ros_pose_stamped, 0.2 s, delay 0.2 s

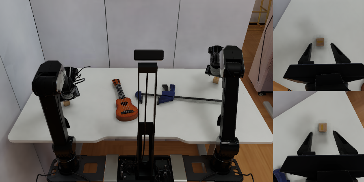R 488 -411 58, 58 -29 -76, -45 -89 0, 66. L 298 383 54, 59 31 -74, 48 -88 2, 66. Camera -661 37 822, 80 0 -60, 0 -100 0
right_pose: {position: {x: 0.4883, y: -0.4108, z: 0.0580}, orientation: {x: 0.913, y: -0.220, z: 0.336, w: 0.080}}
right_gripper: {position: 0.0662}
left_pose: {position: {x: 0.2978, y: 0.3829, z: 0.0542}, orientation: {x: -0.904, y: -0.234, z: -0.348, w: 0.081}}
left_gripper: {position: 0.0659}

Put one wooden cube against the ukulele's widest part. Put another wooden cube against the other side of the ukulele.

right_pose: {position: {x: 0.5099, y: -0.4222, z: 0.0232}, orientation: {x: 0.910, y: -0.231, z: 0.333, w: 0.085}}
right_gripper: {position: 0.0653}
left_pose: {position: {x: 0.3118, y: 0.3937, z: 0.0175}, orientation: {x: -0.909, y: -0.241, z: -0.329, w: 0.085}}
left_gripper: {position: 0.0647}
